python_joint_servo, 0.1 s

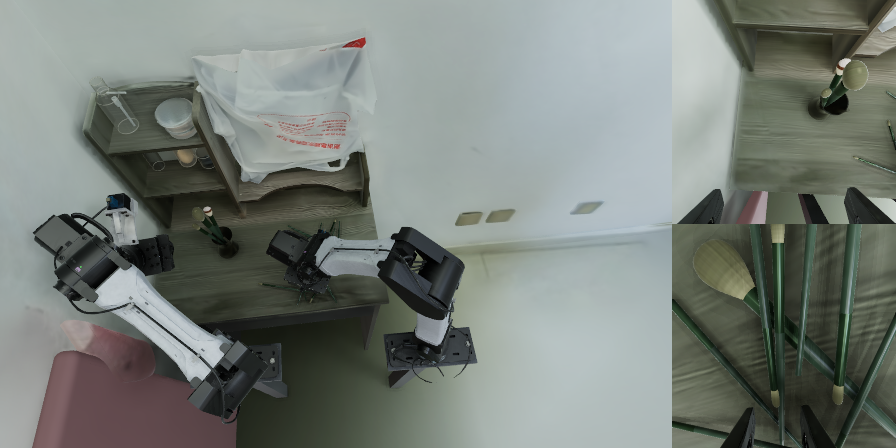R joints 58 100 58 -34 2 80, 188 57 21, 15 18 -97, -37 -90 -22, 31. L joints 49 60 78 -81 23 38, 186 341 274, 56 5 -83, 9 -100 0, 78. Camera -152 -14 965, 47 -2 -88, -8 -100 -2
right.servo_j([1.007, 1.746, 1.007, -0.599, 0.035, 1.400])
right.gripper.move(0.031)
left.servo_j([0.849, 1.055, 1.358, -1.421, 0.405, 0.667])
left.gripper.move(0.078)

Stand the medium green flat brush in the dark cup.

right.servo_j([1.009, 1.743, 0.984, -0.574, 0.036, 1.395])
right.gripper.move(0.032)
